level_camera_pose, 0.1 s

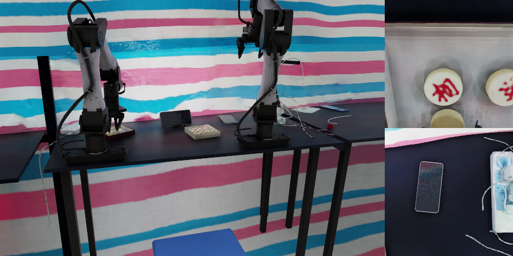R 259 53 1312, -11 87 48, 97 -1 23, 92. L -334 346 1134, -5 100 7, 74 -1 67, 31. Camera 377, 0 29 96, 100 0 0
R565513578489587548597499523092 L416586534495600507574499567031

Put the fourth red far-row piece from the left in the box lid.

L418577537494598519575492565031
